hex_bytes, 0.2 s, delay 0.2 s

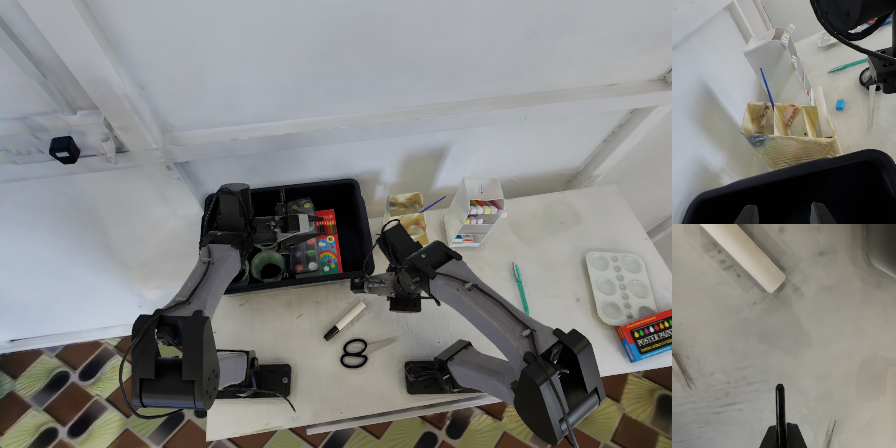R 123 810 259, -11 99 8, 4 -8 100, 5. L -49 686 375, 96 21 19, 10 39 -92, 29. Camera 900, -1 87 49, 100 2 0

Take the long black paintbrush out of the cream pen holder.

7F97DC87F8127D87D4FFF800800800800800800AE2
